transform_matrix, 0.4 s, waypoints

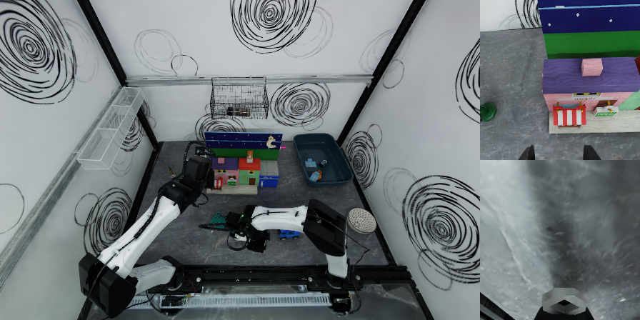R 122 -35 31, -6 -24 -97, 96 -28 1, 22. L 333 193 261, 80 -3 -60, -5 -100 -2, 34. Camera -128 55 890, 64 0 -77, -1 -100 0
right matrix: 0.274 0.960 -0.061 0.122 0.929 -0.280 -0.243 -0.035 -0.250 0.010 -0.968 0.031; gripper: 0.022
left matrix: 0.596 -0.048 0.802 0.333 -0.047 -0.999 -0.025 0.193 0.802 -0.023 -0.597 0.261; gripper: 0.034

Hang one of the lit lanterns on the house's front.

right matrix: 0.491 0.801 0.343 0.194 0.853 -0.522 -0.002 -0.018 0.178 0.294 -0.939 0.089; gripper: 0.000
left matrix: 0.595 -0.047 0.803 0.333 -0.045 -0.999 -0.025 0.193 0.803 -0.021 -0.596 0.261; gripper: 0.035
